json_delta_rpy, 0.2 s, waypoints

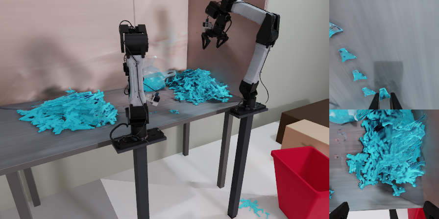R 272 -258 312, 44 -1 -90, -1 -100 0, 95. L 213 230 26, 5 -3 -100, -95 32 -5, 15. Camera -767 620 505, 80 -45 -40, -49 -87 0

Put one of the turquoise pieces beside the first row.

{"right": {"position": {"x": 0.0, "y": 0.0, "z": 0.1}}, "left": {"position": {"x": -2.3, "y": 1.1, "z": -1.7}, "rotation": {"roll": 0.3, "pitch": 0.5, "yaw": -0.3}, "grip": 0.14}}
